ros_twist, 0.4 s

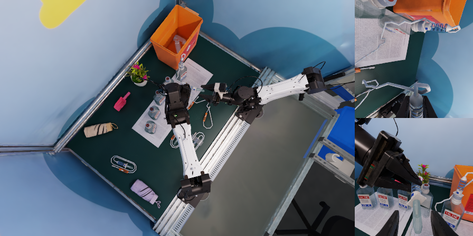R 271 -118 238, 92 38 -1, 38 -92 1, 39. L 343 -87 241, 19 -80 -57, 23 -53 82, 17. Camera 211 167 941, 11 -14 -98, -80 -60 0

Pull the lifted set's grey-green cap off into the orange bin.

right_twist: {linear: {x: 0.000, y: -0.001, z: 0.000}, angular: {x: 0.00, y: 0.00, z: 0.00}}
right_gripper: {position: 0.040}
left_twist: {linear: {x: -0.001, y: -0.001, z: 0.001}, angular: {x: 0.00, y: 0.00, z: 0.00}}
left_gripper: {position: 0.000}
